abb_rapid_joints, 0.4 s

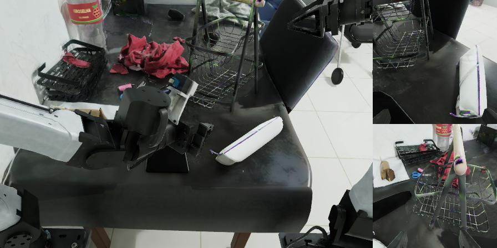R joints -14 104 105 -65 -64 -60, 417 -254 316, 40 83 -39, 90 -45 -2, 55. L joints -64 78 33 22 -24 -10, 233 -12 164, 74 -57 -36, -62 -79 -1, 95. Camera -184 -3 560, 71 1 -70, 2 -100 1
T_ROB_R: MoveAbsJ [-13.5,103.6,105.2,-65.2,-64.1,-59.8], vmax, fine, tool0;
T_ROB_R: g_MoveTo 55.1;
T_ROB_L: MoveAbsJ [-64.3,77.9,33.1,21.5,-24.5,-9.8], vmax, fine, tool0;
T_ROB_L: g_MoveTo 94.6;

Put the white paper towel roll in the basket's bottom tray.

T_ROB_R: MoveAbsJ [-16.7,100.7,97.3,-70.2,-68.9,-72.0], vmax, fine, tool0;
T_ROB_R: g_MoveTo 55.8;
